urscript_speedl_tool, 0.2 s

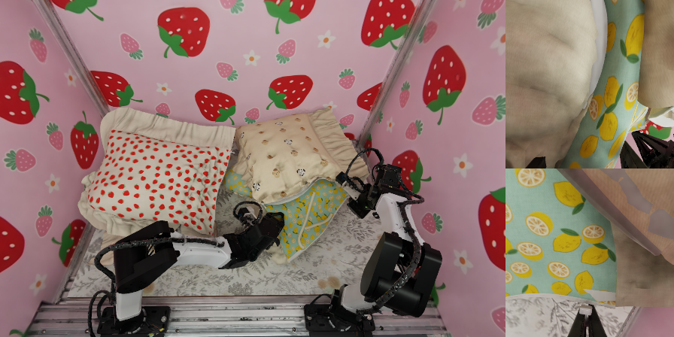R 347 747 460, -9 85 51, 72 -30 62, 4. L 82 773 396, 50 45 74, 34 -89 30, 56. Camera 876, 0 78 63, 100 0 0

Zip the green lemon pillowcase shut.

speedl(in_tool([0.000, 0.001, -0.001, 0.00, 0.00, 0.00]), a=5) # right
rq_move(255) # right
speedl(in_tool([-0.002, 0.000, 0.001, 0.00, 0.00, 0.00]), a=5) # left
rq_move(117) # left
